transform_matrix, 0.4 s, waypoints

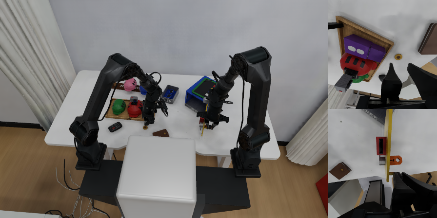R 201 -200 112, 0 0 -100, -20 -98 0, 14. L 268 120 56, -3 22 -97, -93 -36 -6, 42. Camera -478 -11 983, 67 3 -74, 5 -100 0
right matrix: 0.981 -0.196 0.003 0.201 -0.196 -0.981 0.004 -0.200 0.003 -0.005 -1.000 0.112; gripper: 0.014
left matrix: 0.362 -0.932 -0.028 0.268 -0.906 -0.359 0.224 0.120 -0.219 -0.056 -0.974 0.056; gripper: 0.042

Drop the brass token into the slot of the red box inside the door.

right matrix: 0.979 -0.202 0.008 0.201 -0.202 -0.979 0.010 -0.200 0.006 -0.011 -1.000 0.112; gripper: 0.007
left matrix: -0.021 -0.998 0.067 0.262 -0.814 0.056 0.579 0.123 -0.581 -0.042 -0.813 0.043
